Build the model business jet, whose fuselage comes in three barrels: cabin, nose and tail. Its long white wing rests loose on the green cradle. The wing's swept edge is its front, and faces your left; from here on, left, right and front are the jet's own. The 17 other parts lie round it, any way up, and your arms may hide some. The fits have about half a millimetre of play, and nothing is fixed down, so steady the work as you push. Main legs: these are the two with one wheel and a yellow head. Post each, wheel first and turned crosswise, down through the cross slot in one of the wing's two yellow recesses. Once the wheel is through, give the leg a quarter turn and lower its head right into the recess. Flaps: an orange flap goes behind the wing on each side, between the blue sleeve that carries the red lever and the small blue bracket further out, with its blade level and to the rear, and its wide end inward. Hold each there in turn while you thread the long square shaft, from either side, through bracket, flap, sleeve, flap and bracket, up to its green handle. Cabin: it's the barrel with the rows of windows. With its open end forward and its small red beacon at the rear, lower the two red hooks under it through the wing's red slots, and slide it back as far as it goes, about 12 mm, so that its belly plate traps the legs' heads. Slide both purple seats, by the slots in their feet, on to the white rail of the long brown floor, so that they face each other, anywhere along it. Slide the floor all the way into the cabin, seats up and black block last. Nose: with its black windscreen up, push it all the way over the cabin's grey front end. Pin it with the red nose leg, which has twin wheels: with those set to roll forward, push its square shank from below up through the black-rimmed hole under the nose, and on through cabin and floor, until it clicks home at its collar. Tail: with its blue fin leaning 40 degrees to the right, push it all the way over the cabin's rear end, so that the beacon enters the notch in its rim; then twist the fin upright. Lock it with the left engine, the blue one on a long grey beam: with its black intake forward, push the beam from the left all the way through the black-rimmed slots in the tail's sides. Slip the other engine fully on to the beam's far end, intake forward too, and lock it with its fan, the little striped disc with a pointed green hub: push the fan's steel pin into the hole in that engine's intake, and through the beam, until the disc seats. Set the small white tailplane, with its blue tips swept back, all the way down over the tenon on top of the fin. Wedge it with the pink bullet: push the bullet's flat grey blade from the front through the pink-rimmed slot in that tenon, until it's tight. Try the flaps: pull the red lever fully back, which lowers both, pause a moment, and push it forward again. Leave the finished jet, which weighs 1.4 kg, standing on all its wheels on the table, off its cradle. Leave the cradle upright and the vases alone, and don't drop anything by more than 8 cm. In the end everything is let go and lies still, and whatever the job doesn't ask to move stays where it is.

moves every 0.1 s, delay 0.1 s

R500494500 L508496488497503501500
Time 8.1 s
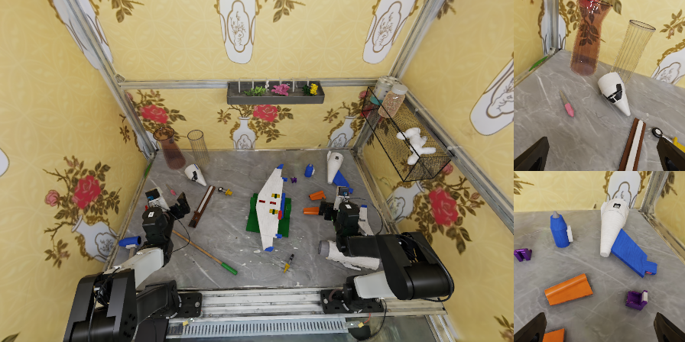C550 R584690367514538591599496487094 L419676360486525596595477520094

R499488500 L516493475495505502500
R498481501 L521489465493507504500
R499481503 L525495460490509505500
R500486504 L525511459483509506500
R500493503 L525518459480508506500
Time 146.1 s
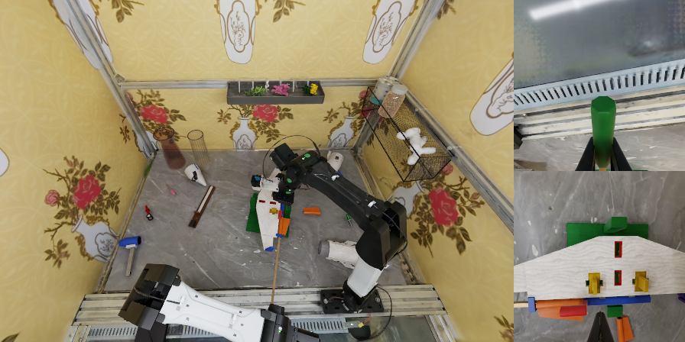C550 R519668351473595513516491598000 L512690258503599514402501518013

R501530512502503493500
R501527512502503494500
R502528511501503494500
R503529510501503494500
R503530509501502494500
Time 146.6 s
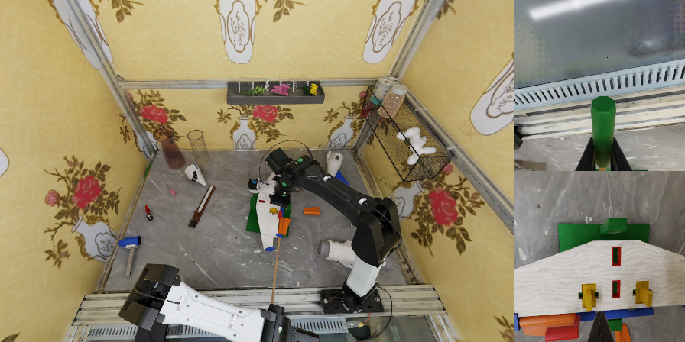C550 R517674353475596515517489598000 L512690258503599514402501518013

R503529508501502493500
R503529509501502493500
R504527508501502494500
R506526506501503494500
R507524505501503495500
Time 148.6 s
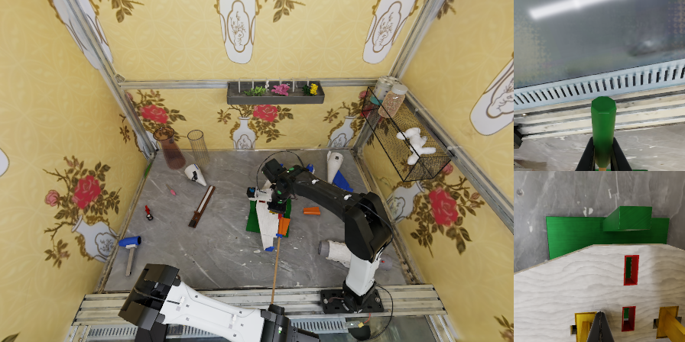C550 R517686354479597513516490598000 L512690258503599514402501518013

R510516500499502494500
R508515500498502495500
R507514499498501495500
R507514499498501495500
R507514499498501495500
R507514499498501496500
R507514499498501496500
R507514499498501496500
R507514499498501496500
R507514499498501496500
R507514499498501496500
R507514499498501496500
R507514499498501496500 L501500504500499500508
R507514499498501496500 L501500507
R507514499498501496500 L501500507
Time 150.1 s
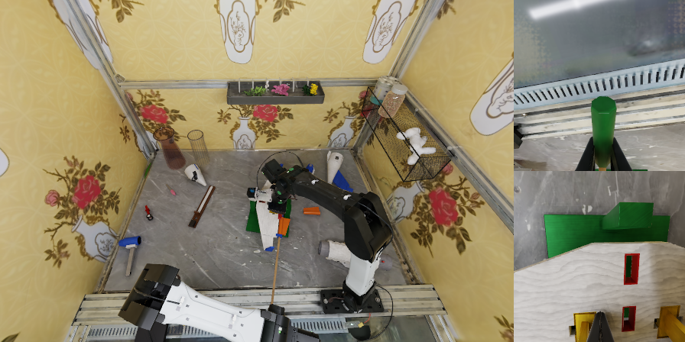C550 R517687354480597513516490598000 L512690258503599514402501518013

R507514499498501496500 L502500509
R507514499498501496500 L502500512
R507514499498501496500 L503500514
R507514499498501496500 L503500515
R507514499498501496500 L503500517
R507514499498501496500 L503500517
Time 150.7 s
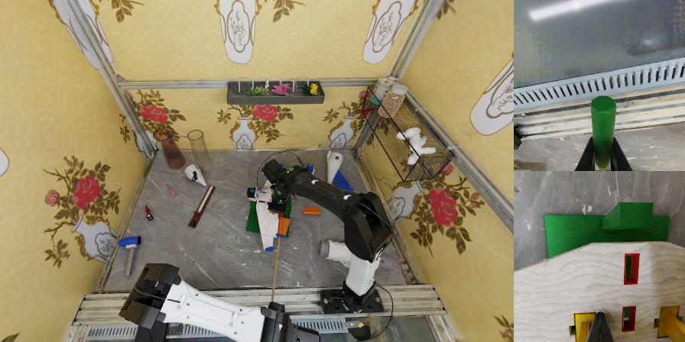C550 R517687354480597513516490598000 L512690258502599512402500518014

R507514499498501496500 L504500517
R507514499498501496500 L504499517503500499500
R507514499498501496500 L504499517503500499500
R507514499498501496500 L504499517504499499500
R507514499498501496500 L504499517504499499500
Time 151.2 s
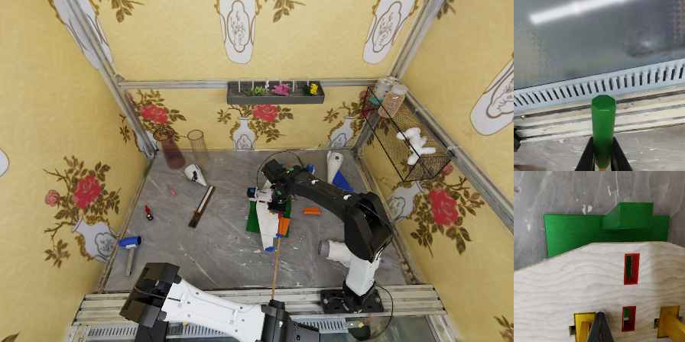C550 R517687354480597513516490598000 L512690258502599510402500518014

R507514499498501496500 L503499516504499499500
R507514499498501496500 L503499517505499499500
R507514499498501496500 L503499517505500499500
R507514499498501496500 L503500517505500499500
R507514499498501496500 L503500516505499499500
R507514499498501496500 L503499516505499498500
R507514499498501496500 L503499517505499498500
R507514498498501496509 L503499514506499498509
R506514496498501496500 L502499511507500498500
R506514495498501496500 L501499509507499498500
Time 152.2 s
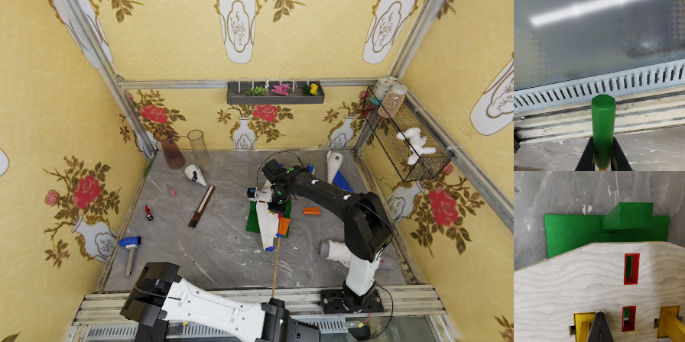C550 R517687354480597513517490598000 L512690259502600509402500518014

R506514494498501496500 L500499507508499498500
R506514494498501496500 L500499507508499498500
R506514494497501496500 L500499508508499498500
R506514494497501496500 L500499507507499499500
R506514494497501496500 L500499507506499499500
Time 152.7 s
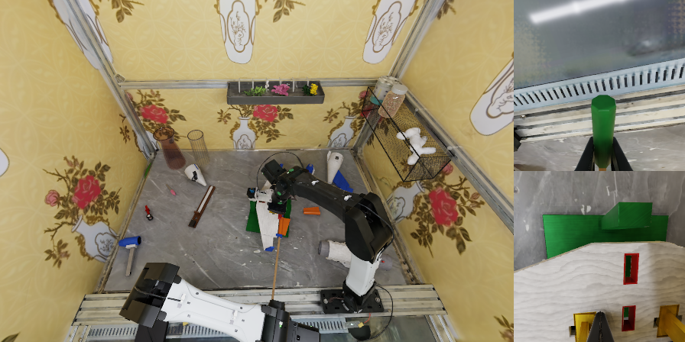C550 R517687354480597515517489598000 L512690259502599511402500518014

R506514494497501496500 L500499507506499499500
R506514494497500496500 L500499507506500499500
R506514494497500496500 L500499507505500499500
R506514494497500496500 L500499506504500499500
R506514494497500496500 L500499506503499499500
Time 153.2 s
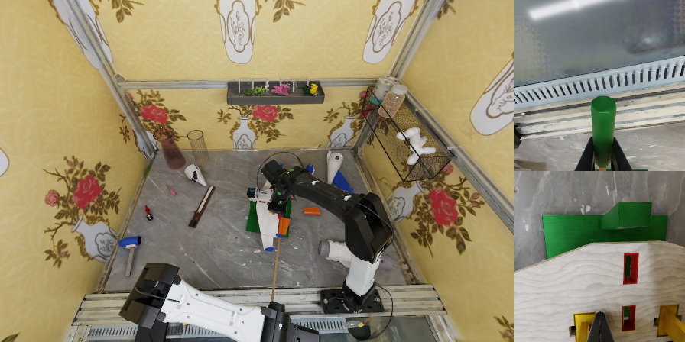C550 R517687354480597515517489598000 L512690259503599514402500518014

R506514494497500496500 L500500505
R506514494497500496500 L499500505
R506514494497500496500 L499500504
R506514494497500496500 L499500504
R506514494497500496500 L499500504
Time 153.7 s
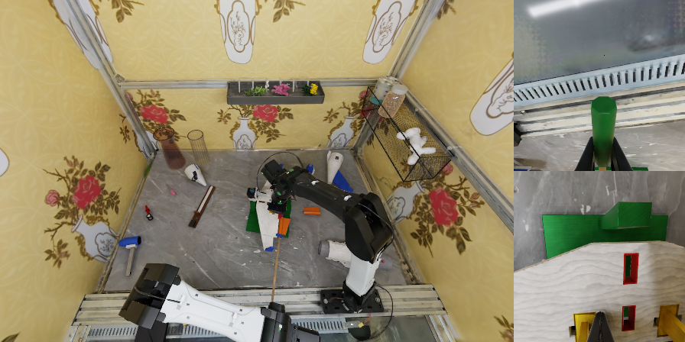C550 R517687354480597515517489598000 L512690259503599515402500518014

R506514494497500496500 L499500504
R506514494497500496500 L499500504
R506514494497500496500 L499500503
R506514494497500496500 L499500503
R506514494497500496500 L499500503
R506514494497500496500 L499500503
R506514494497500496500 L499500503
R506514494497500496500 L499500503
R506514494497500496500 L499500503
R506514494497500496500 L499500502
R506514494497500496500 L499500502
R506514494497500496500 L499500502
R507514496497501496500 L498501499500500501500
R508514498497501496500 L498501497
R508514499497501496500 L498501494498500501500
R508514500496501496500 L498501492
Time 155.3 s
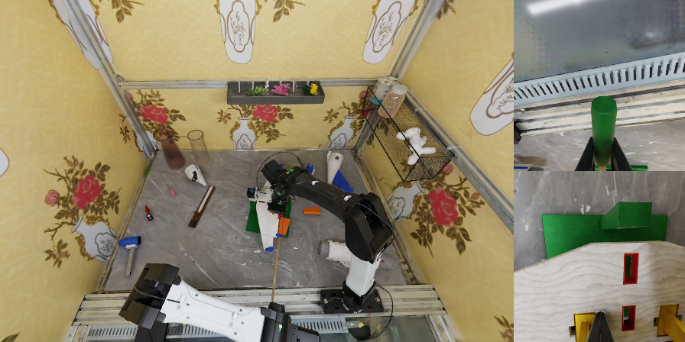C550 R517687354481597515517488598000 L512689260503599517402501517014

R508514500497501496500 L498501492
R508514500497501496500 L498501492497500502500
R507514500497500496500 L498502492497501502500
R507514499497500496500 L498501492497501502500
R507514499497500496500 L498502492497501502500
R507514499497501496500 L498502492497501502500
R507514499497501496500 L498501492497500502500
R507514499496500496500 L498501492497500502500
R507514499497500496500 L499501492497500501500
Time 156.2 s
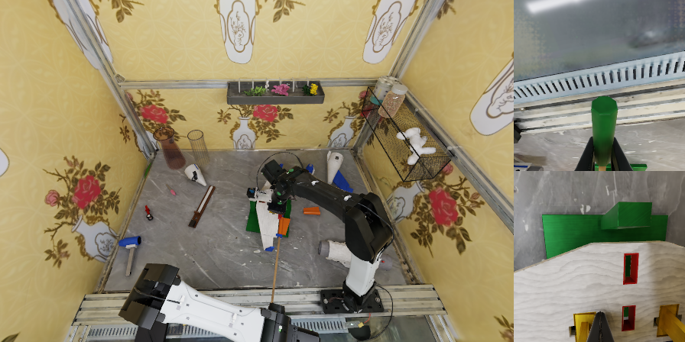C550 R517687354481597515517488598000 L512689260503598517402500517014

R507514499497500496500 L499502492497500501500
R507514500497501496500 L499502492497500501500
R507514499497501496500 L499502492496500501500
R507514499497500496500 L499502492496500501500
R507514499497500496500 L499501493496500501500
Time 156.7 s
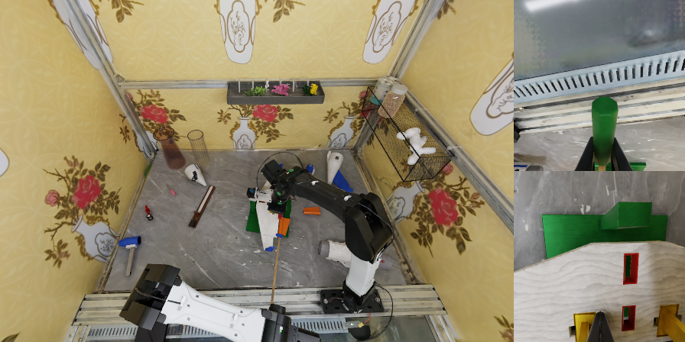C550 R517687354481597515517488598000 L512689260503598518401500517014

R507514499497500496500 L500501494497500500500
R507514499497501496500 L499501495497500500500
R507514499497501496500 L499501495497500500500
R507514499497500496500 L499501496497500501500
R507514499497500496500 L500501496
R507514499497500496500 L500501497
R507514499497501496500 L500501497
R507514499496501496500
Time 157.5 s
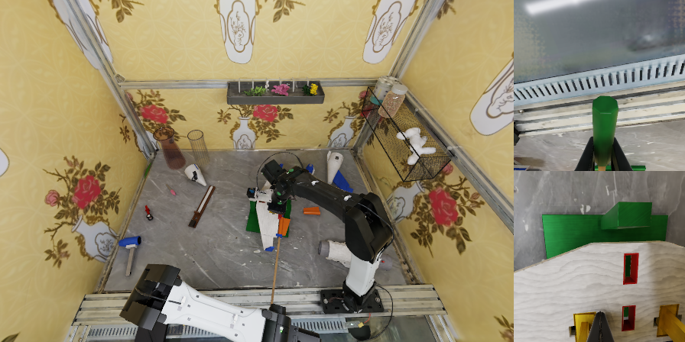C550 R517687354481597515517488598000 L512690259502599516401499516014

R507514499497500496500
R507514499497500496500
R507513500497500496500
R507514499497501496500
R507514499497501496500
R507514499497500496500 L502499503
R507514499497500496500 L502499507501500499500
R507514499497500496500 L503500508
R507514499497501496500 L503500509
R506514497496500496500 L503500511502500499500
R505514494497500496500 L504500513
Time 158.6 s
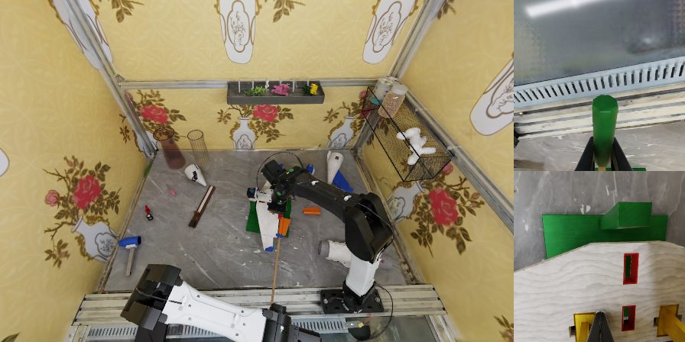C550 R517687354481597515517488598000 L512690259501599515401499517014

R505514492497500496500 L504500515503499498500
R505514492497500496500 L505500517504499498500
R506514492496500496500 L504500516504499498500
R506514492496500496500 L503500515505500498500
R506514492496500496500 L502500513505500498500
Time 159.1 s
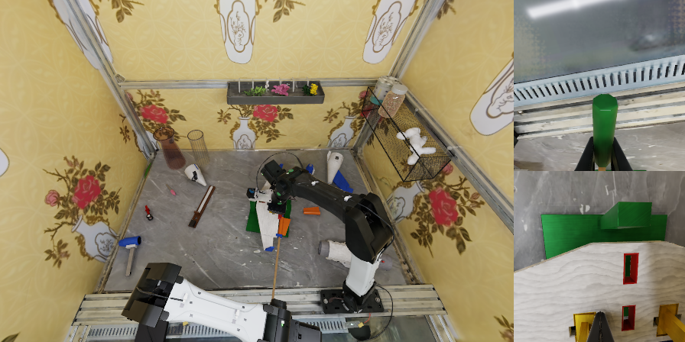C550 R517687354481597516517488598000 L512690260502599513401500516014

R506514492496500496500 L502500512505500498500
R506514492496500496500 L502500512505500498500
R506514492496500496500 L502500512505500498500
R506514492496500496500 L502500511504500498500
R506514492496500496500 L501499511504500499500
R506514492496500496500 L501498510504500499500
R506514492496500496500 L502497510504499498500
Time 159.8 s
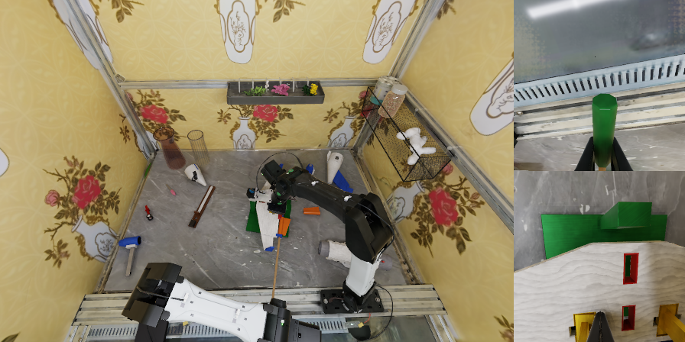C550 R517687354481597516517488598000 L512691260502599513401500516014

R506514492496500496500 L502497509504499498500
R506514492496500496500 L501497509504499499500
R506514492496500496500 L501497508504499499500
R506514492496500496500 L501497508504499499500
R506514492496500496500 L501497507504499499500
R506514492496500496500 L501497507503500499500
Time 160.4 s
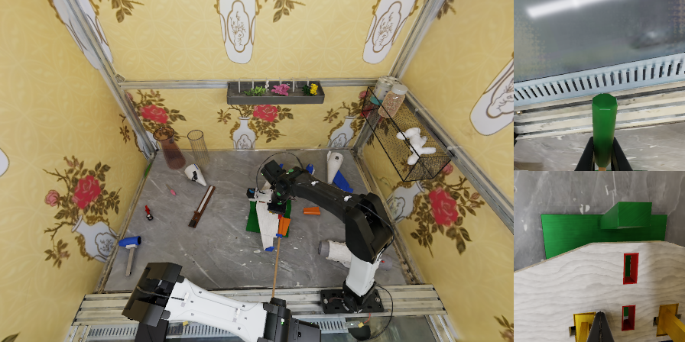C550 R517687354481597516517488598000 L512691261502599514401500516014

R506514492496500496500 L501497506503500499500
R506514492496500496500 L501497505
R506514492496500496500 L499499497
R506514492496500496500 L496501483494501501500
R506514492496500496500 L496502479492502502500
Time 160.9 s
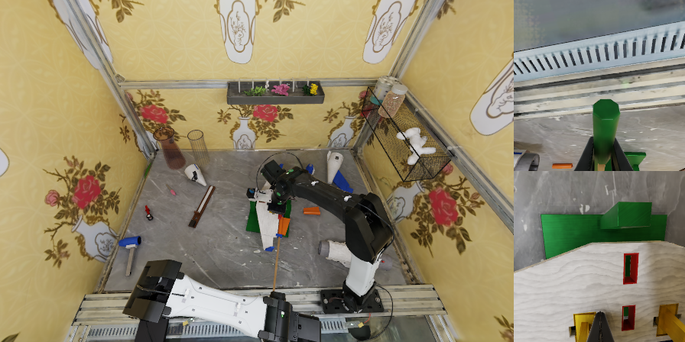C550 R517687354481597516517487598000 L514689268504597524401500515014

R506514492496500496500 L496502481491501502500
R506514492496500496500 L496502482492501502500
R506514492496500496500 L497502485492501502500
R506514492496500496500 L497502486492500501500
R506514492496500496500 L498502489493500501500
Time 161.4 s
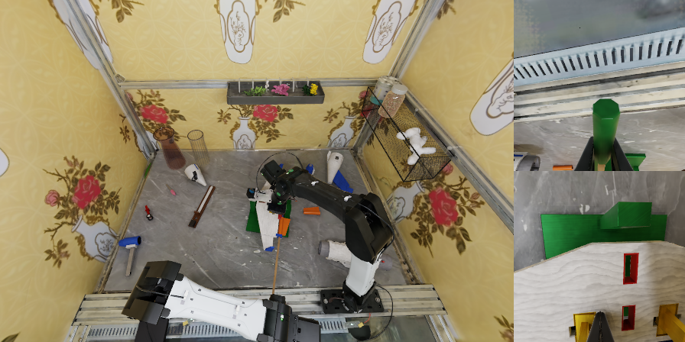C550 R517687354481597516517487598000 L513690266503598522401500515014

R506514492496500496500 L499501492495500501500
R506514492496500496500 L500502495497500501500
R506514492496500496500 L500502497
R506514492496500496500
R506514492496500496500
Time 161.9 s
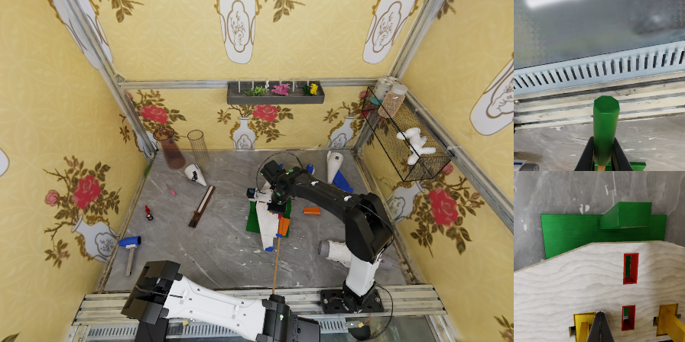C550 R517687354481597516517487598000 L513690264503598517401500515014

R506514492496500496500
R506514492496500496500
R506514492496500496500 L502501504
R506514492496500496500 L502501509
R506514492496500496500 L503501513
R506514492496500496500 L504501515
R506514492496500496500 L505501518
R506514492496500496500 L505501519
R506514492496500496500 L505501516
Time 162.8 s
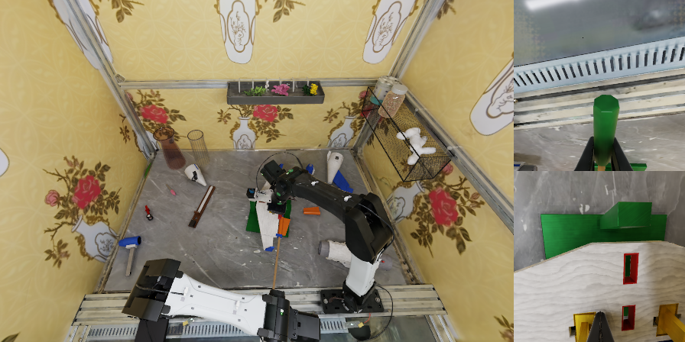C550 R517687354481597516517487598000 L513690266502599516401500515014

R506514492496500496500 L505501516
R506514492496500496500 L505501516
R506514492496500496500 L505501516
R506514492496500497500 L505501516
R506514492496500497500 L505501516
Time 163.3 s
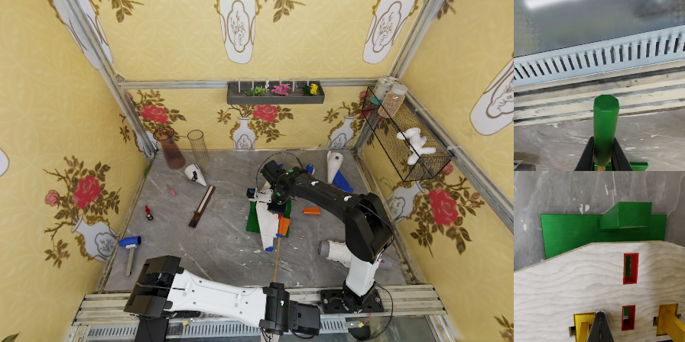C550 R517687354481597516517487598000 L513690269502599515401500515014

R506514492496500496500 L505501514
R506514493495500496500 L504501512
R506514492495500496500 L504501511503501499500
R506514493496500496500 L504501510503501499500
R506514493496500497500 L504501510
R506514493496500497500 L504501510
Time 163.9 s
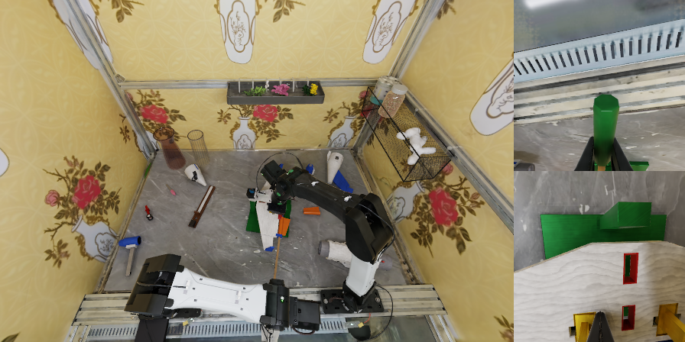C550 R517687354481597516517487598000 L513690270502599515401500516014

R506514493496500496500 L503501509
R506514492495500496500 L503501507
R506514492495500496500 L501501504
R506514493496500496500 L501501503
R505514493496500497500 L500501502
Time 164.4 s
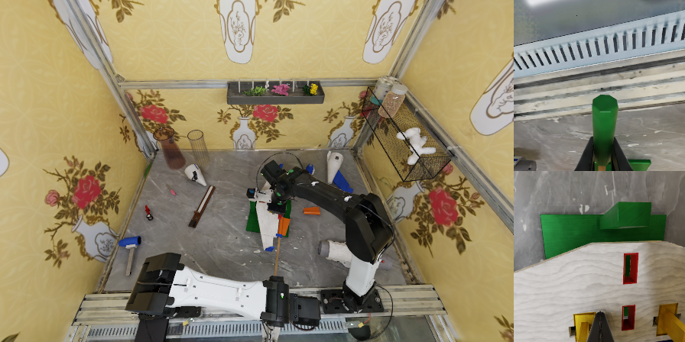C550 R517687354481597516517487598000 L514690272503599516401501516014

R506514493496500497500
R506514493496500496500
R506514492495500496500
R506514492495500496500
R506514493496500496500
R506514493496500497500
R506514493496500497500
R506514493496500496500
R506514492495500496500
R506514492495500496500 L500501506
R506514493495500496500 L502501513
R506514493496500497500 L503501518
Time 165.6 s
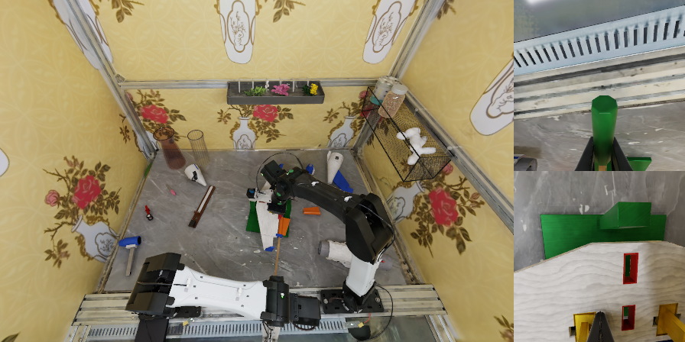C550 R517687354481597516517487598000 L515690273504599517401501516014

R506514493496500497500 L503501523
R506514493496500496500 L503500523
R506514493495500496500 L504500527
R506514493495500496500 L505499532503499500500
R506514493496500497500 L506499536505499500500
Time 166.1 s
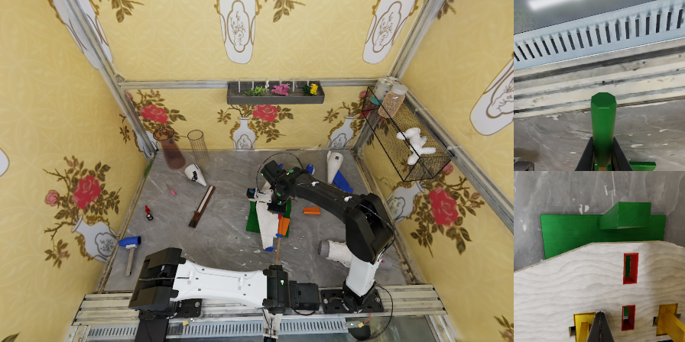C550 R517687354481597517517487598000 L515690277503599511401501517014

R505514493496500497500 L507499540507499500500
R505514493496500496500 L507499539507499500500
R506514493495500496500 L507498538508499499500
R506514493495500496500 L507498536508499499500
R506514493495500496500 L506498531507499499500
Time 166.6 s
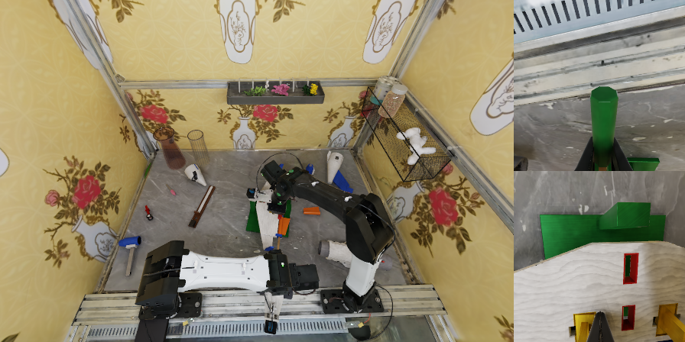C550 R517687354481597517518487598000 L517690286503599512401501517014

R506514493495500496500 L505498526506499500500
R505513493495500497500 L504498522505499500500
R505513493495500497500 L504498521505499500500
R506513493495500496500 L504498519504499500500
R505513493495500496500 L504498518504499500500
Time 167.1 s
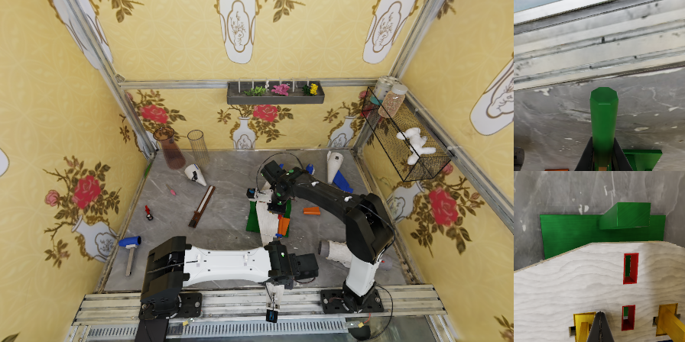C550 R517687354481597517518487598000 L518690291503599514401501517014

R505513493495500497500 L503498518504499500500
R506513493495500496500 L503498515503499500500
R505513493495500497500 L503498513503499500500
R505513493496500497500 L502498511503499500500
R506513493495500496500 L502498509
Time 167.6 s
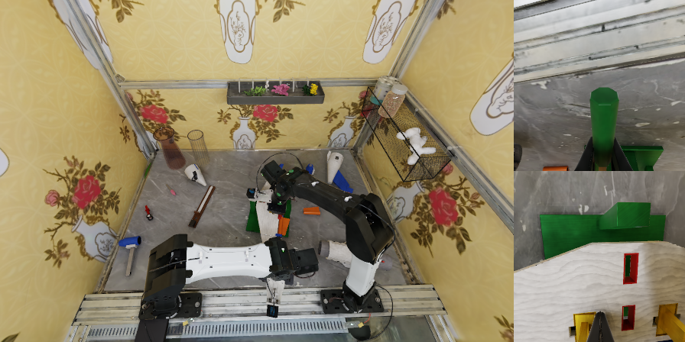C550 R517687354481597517518487598000 L518690294503599514401501517014

R506513493495500496500 L502498509
R506513493495500497500 L502498509
R505513493495500497500 L502498508
R505513493495500496500 L501498505
R505513493495500497500 L500499502
R506513493495500497500
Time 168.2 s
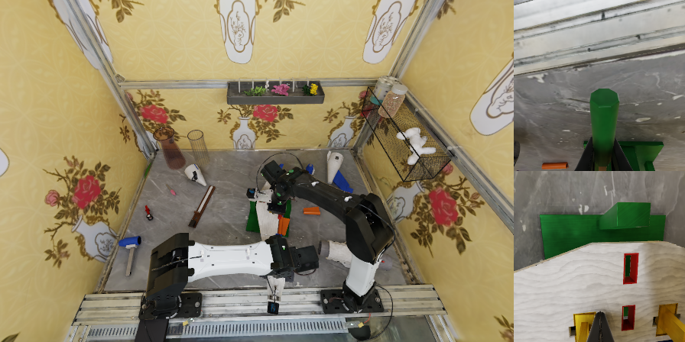C550 R517687354481597517518487598000 L518690296503598517401500516014

R506513493495500496500
R505513493495500496500 L500499498
R505513493495500497500 L500499498
R505513493495500497500 L500499498
R505513493495500496500 L500499498
R506513493495500496500 L500499498
R506513493495500497500 L500499498
R505513493495500497500 L500499498
R505502498497500498500 L500499498499500499518
R505490503498500499500 L500499498499500500518
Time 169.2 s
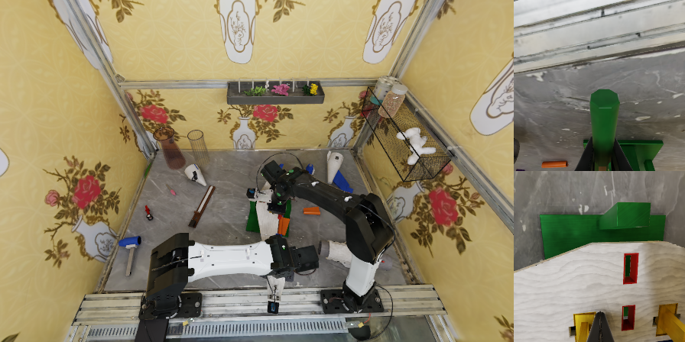C550 R517687354481597517518487598000 L518690297503598518401500516021

R506479507498502500500 L500499497499500500510
R506467511499503501500 L500499497
R513460514498510502500 L502488494
R518454516498517503500 L502477492499502498500
R523458514496522502500 L502468490
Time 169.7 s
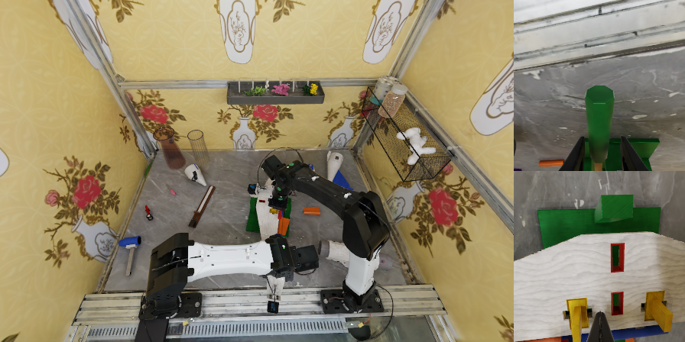C550 R520681357484598514524490597000 L518688297502598518401499515031

R527464510494524501500 L498465489
R528470507493525501540 L496472489
R529473506493526500540 L495482490
R528476506493526500540 L495491492
R527478506494526500540 L497495494
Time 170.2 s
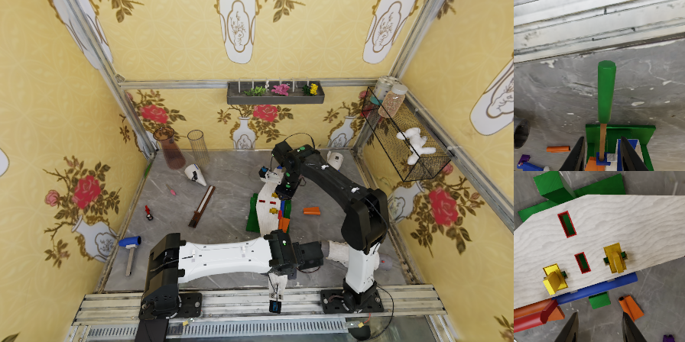C550 R530674361490599508552498585047 L518680296502598518401499515031

R528482506495527500540 L499495494
R528485505495527500526 L500494494
R528489506496527500511 L500495494
R528492506496527500500 L501495496
R528496506497527499500 L500498497
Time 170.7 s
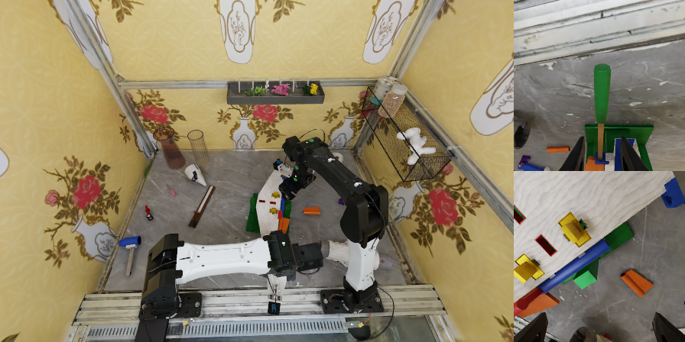C550 R541674363495600500577504564092 L518679295503598518401500516031

R527500506497527499500
R527506504497526498500
R528513502496526498500
R528519503496526498500
R527521506497527498500
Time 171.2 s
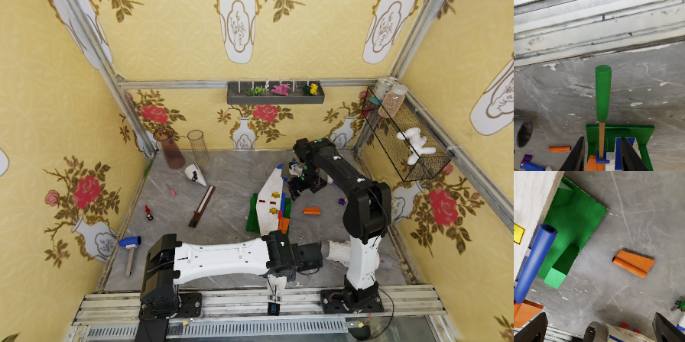C550 R551681362498600491593505536092 L518679294504598518401501516031

R525522508499526498500
R521520508500523498500
R517517509501519498500
R510507510503513499500
R509504510504511500500
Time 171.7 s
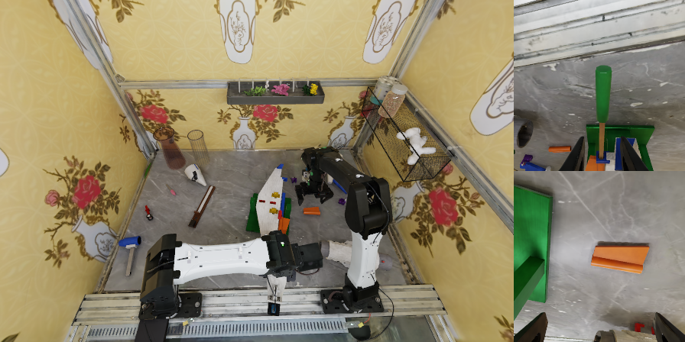C550 R559692362499599483599503510092 L518679294504598518401501516031

R509502509504509500500
R510503508504509499500
R510502508503508499500
R508501508503507500500
R508501508503507500500
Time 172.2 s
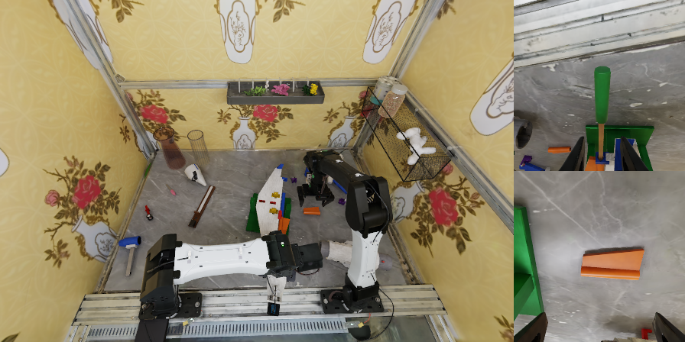C550 R561696362499598483600501501092 L518679294503598517401501516031

R509500507503506499500
R508500507503506499500
R507499507503505500500
R506496507503504500500
R505494507503503500500
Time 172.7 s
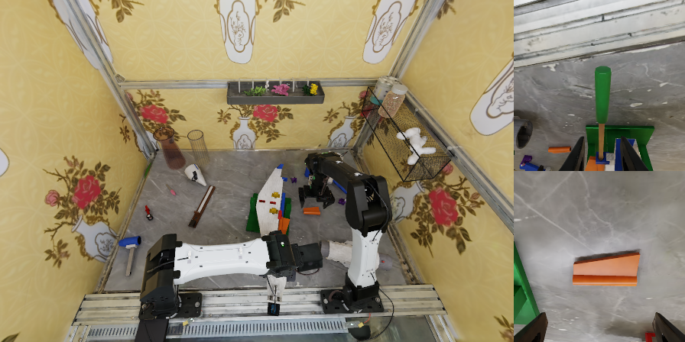C550 R563699362499598482600500495092 L518679294504598517401501516031

R504493507504502500500
R504492507504502500500
R504492507504501500500
R503492506503501500500
R502492506503501500500
